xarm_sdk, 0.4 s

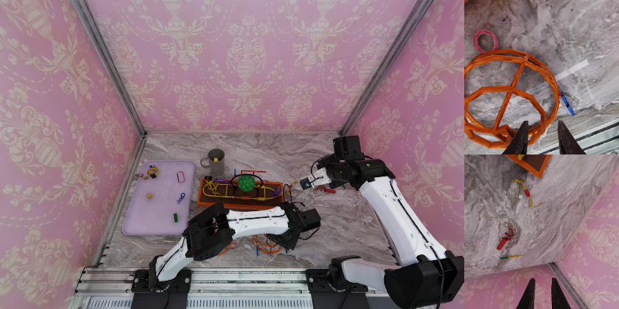R 314 -270 240, 56 2 -83, 75 41 52, 18. L 128 -121 56, 7 -6 -100, -52 -86 1, 31. Camera -120 58 882, 63 0 -78, 0 -100 0
right.set_servo_cartesian([314.1, -270.1, 239.6, 148.2, 12.1, 111.1])
right.set_gripper_position(159)
left.set_servo_cartesian([127.7, -120.9, 55.5, 179.3, -5.0, -31.0])
left.set_gripper_position(279)

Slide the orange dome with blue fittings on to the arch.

right.set_servo_cartesian([314.1, -269.9, 239.6, 148.1, 12.0, 111.1])
right.set_gripper_position(149)
left.set_servo_cartesian([131.3, -121.9, 40.7, 180.1, -4.3, -30.7])
left.set_gripper_position(269)
